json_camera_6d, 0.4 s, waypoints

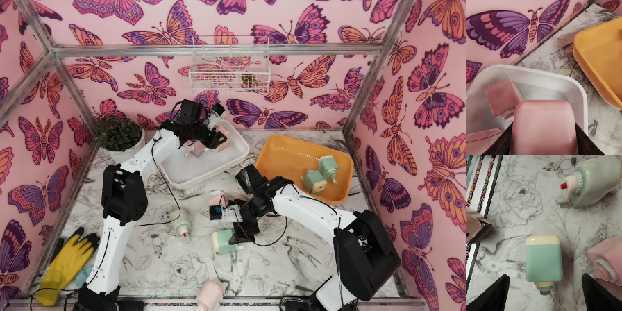R -9 225 801, -55 61 56, -17 -75 64, 78. L -53 -77 997, 58 2 81, 66 57 -49, 56. Camera 879, -1 -64 -77
{"right": {"position": [-0.009, 0.225, 0.801], "rotation": [-0.815, -0.259, -0.518, -0.172, -0.746, 0.643], "gripper": 0.078}, "left": {"position": [-0.053, -0.077, 0.997], "rotation": [0.469, -0.824, -0.320, 0.665, 0.567, -0.486], "gripper": 0.056}}

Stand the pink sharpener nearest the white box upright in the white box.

{"right": {"position": [-0.012, 0.225, 0.797], "rotation": [-0.797, -0.261, -0.544, -0.190, -0.747, 0.637], "gripper": 0.078}, "left": {"position": [-0.045, -0.080, 0.989], "rotation": [0.463, -0.815, -0.348, 0.646, 0.579, -0.497], "gripper": 0.015}}
